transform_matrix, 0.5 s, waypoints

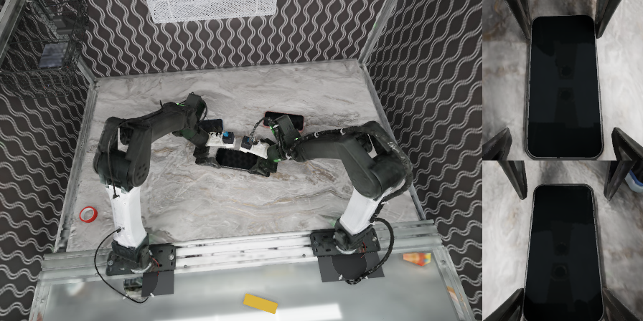R 293 -58 14, 17 65 -74, 96 -27 -1, 75. L 325 53 25, -17 -56 -81, -96 27 2, 92. Camera -127 4 848, 46 -2 -89, -8 -100 -2
right matrix: 0.202 0.964 0.173 0.293 0.711 -0.266 0.651 -0.058 0.673 -0.008 -0.739 0.014; gripper: 0.075
left matrix: -0.211 -0.963 -0.169 0.325 -0.785 0.270 -0.558 0.053 0.583 0.015 -0.812 0.025; gripper: 0.092

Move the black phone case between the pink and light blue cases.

right matrix: 0.363 0.818 0.446 0.332 0.550 -0.575 0.606 -0.061 0.752 0.025 -0.659 0.084; gripper: 0.035
left matrix: -0.255 -0.960 -0.116 0.340 -0.762 0.274 -0.587 0.093 0.596 -0.061 -0.801 0.057; gripper: 0.093
